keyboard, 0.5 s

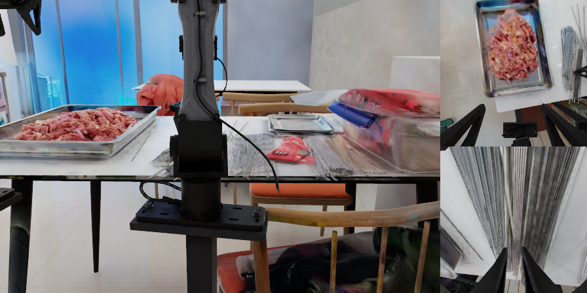R -80 227 897, -19 98 7, 92 20 -34, 25. L -471 -43 898, 11 88 46, 98 -1 -20, 92. Camera 262, 0 26 97, 100 0 0

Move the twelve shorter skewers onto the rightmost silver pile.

R> f1 s1
